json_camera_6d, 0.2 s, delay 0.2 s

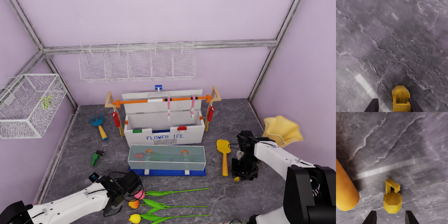R 314 292 771, -3 73 69, 96 20 -17, 35. L -246 353 727, -39 36 85, 62 -57 53, 36. Camera 809, -1 -67 -74
{"right": {"position": [0.314, 0.292, 0.771], "rotation": [0.264, -0.658, 0.706, 0.964, 0.199, -0.175], "gripper": 0.035}, "left": {"position": [-0.246, 0.353, 0.727], "rotation": [-0.674, -0.739, -0.001, 0.625, -0.571, 0.533], "gripper": 0.036}}

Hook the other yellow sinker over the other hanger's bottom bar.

{"right": {"position": [0.314, 0.278, 0.748], "rotation": [0.265, -0.679, 0.685, 0.964, 0.193, -0.181], "gripper": 0.036}, "left": {"position": [-0.241, 0.356, 0.742], "rotation": [-0.693, -0.721, 0.031, 0.636, -0.590, 0.497], "gripper": 0.036}}
